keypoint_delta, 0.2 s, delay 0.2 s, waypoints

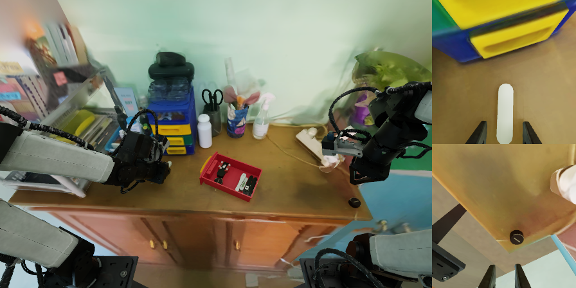R 369 432 280, 0 100 -1, 63 1 78, 19. L -194 538 391, 20 79 57, 94 0 -34, 35. Camera 555, -1 72 69, 100 1 0

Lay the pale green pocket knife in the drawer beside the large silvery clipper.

R500500499503500505497500498 L502499504503501497495501500
